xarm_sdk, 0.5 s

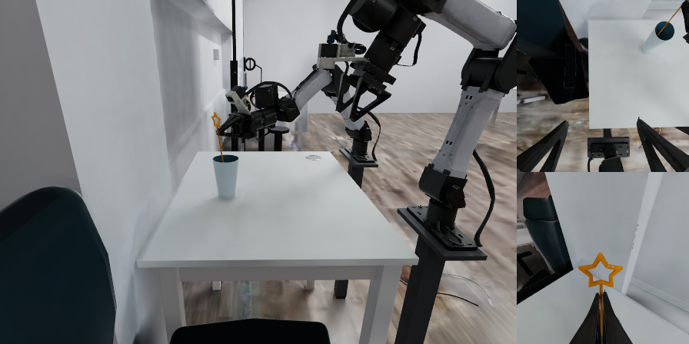R 553 95 207, 78 61 -13, 61 -79 0, 3. L 272 338 310, 46 -3 -89, -2 -100 2, 92. Camera 469 958 408, -3 -94 -35, -100 2 1
right.set_servo_cartesian([552.7, 95.2, 207.3, -179.3, -82.3, 37.0])
right.set_gripper_position(32)
left.set_servo_cartesian([271.5, 337.7, 310.2, 178.6, -27.6, -0.3])
left.set_gripper_position(850)

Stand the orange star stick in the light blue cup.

right.set_servo_cartesian([553.1, 95.5, 190.8, -179.0, -80.9, 36.8])
right.set_gripper_position(0)
left.set_servo_cartesian([271.6, 337.7, 310.4, 178.6, -27.6, -0.3])
